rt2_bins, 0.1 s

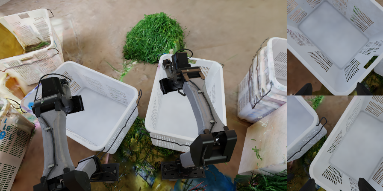R 349 -149 603, 46 18 -87, 31 -95 -3, 62. L 256 294 601, 50 11 -86, 24 -97 1, 62. Camera -112 -24 1230, 55 -1 -84, -3 -100 -1

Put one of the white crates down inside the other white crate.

0 134 136 123 128 126 133 82 127 131 123 128 126 133 84
